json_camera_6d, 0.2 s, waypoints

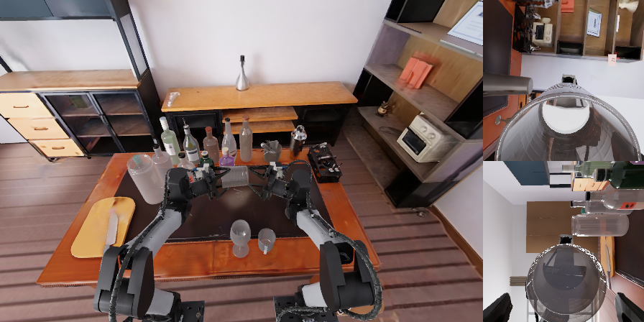R 37 63 744, -90 -31 30, 0 70 71, 93. L -51 65 745, 89 -29 35, 1 -76 -65, 79. Camera 872, 0 -70 -72
{"right": {"position": [0.037, 0.063, 0.744], "rotation": [0.428, -0.644, 0.635, -0.003, 0.701, 0.713], "gripper": 0.093}, "left": {"position": [-0.051, 0.065, 0.745], "rotation": [-0.459, -0.577, 0.676, 0.007, -0.763, -0.646], "gripper": 0.079}}

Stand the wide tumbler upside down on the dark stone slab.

{"right": {"position": [0.030, 0.060, 0.748], "rotation": [0.432, -0.636, 0.640, -0.011, 0.706, 0.708], "gripper": 0.093}, "left": {"position": [-0.051, 0.062, 0.742], "rotation": [-0.461, -0.587, 0.666, 0.005, -0.752, -0.660], "gripper": 0.039}}
